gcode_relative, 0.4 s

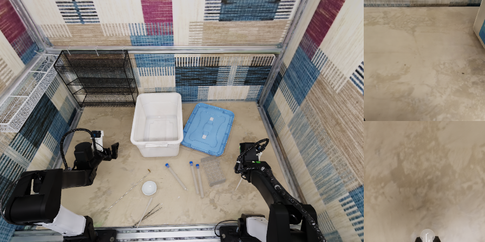R 258 -363 62, 41 -30 -86, -61 -79 -1, 10. L 394 298 88, 89 -14 -43, -13 -99 6, 94. Camera -122 -53 886, 63 -2 -77, -3 -100 0

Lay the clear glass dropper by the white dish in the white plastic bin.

T1 G91 G1 X-0.4 Y-0.7 Z2.5 A-0.3 B0.3 C0.2 S0.0
